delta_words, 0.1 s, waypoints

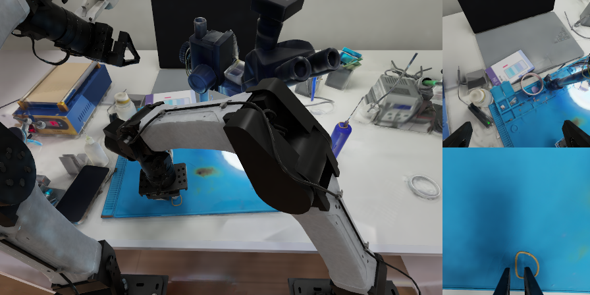R -131 522 300, 1 100 7, 99 -2 13, 16. L -232 260 502, 29 71 64, 91 -1 -40, 94. Camera 552, -1 75 66, 100 1 0

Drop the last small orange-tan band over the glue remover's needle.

R left 1 down 12 away 4 tipleft 1 open 1 L right 0 tipaway 0 open 1
